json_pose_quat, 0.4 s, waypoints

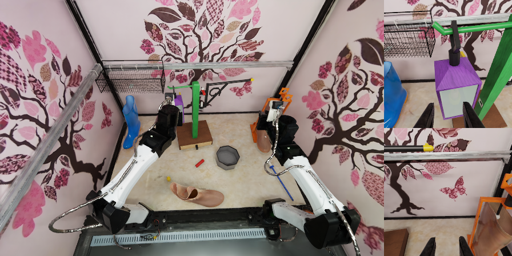R 386 -287 379, 99 -3 -12, -3 -100 0, 24. L 390 157 412, 97 1 -25, 0 -100 -5, 35. Camera -137 84 911, 64 -3 -77, -4 -100 0
{"right": {"position": [0.386, -0.287, 0.379], "rotation": [0.010, 0.748, -0.012, 0.664], "gripper": 0.024}, "left": {"position": [0.390, 0.157, 0.412], "rotation": [0.018, -0.789, 0.017, -0.613], "gripper": 0.035}}

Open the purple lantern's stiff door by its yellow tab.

{"right": {"position": [0.386, -0.286, 0.378], "rotation": [0.006, 0.747, -0.008, 0.664]}, "left": {"position": [0.410, 0.139, 0.425], "rotation": [0.042, -0.770, -0.031, -0.636], "gripper": 0.036}}
